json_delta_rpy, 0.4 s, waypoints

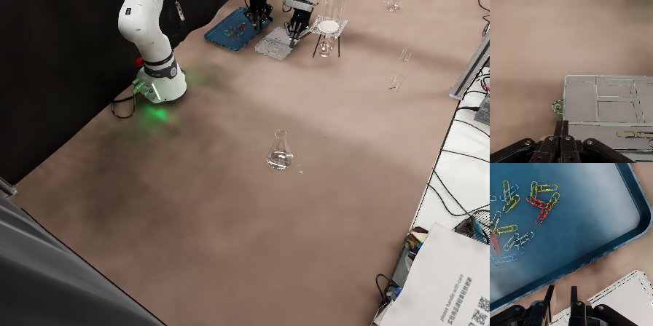R 119 -28 57, -3 0 -100, 53 85 -1, 21. L 300 -40 28, 0 -64 -77, -100 1 0, 2. Camera 845 -1142 900, -36 44 -82, 83 55 -7

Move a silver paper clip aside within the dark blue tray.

{"right": {"position": {"x": -52.4, "y": -3.7, "z": -0.2}, "rotation": {"roll": 0.0, "pitch": -1.9, "yaw": -31.3}}, "left": {"position": {"x": 0.1, "y": 0.1, "z": 0.0}, "grip": 0.00}}
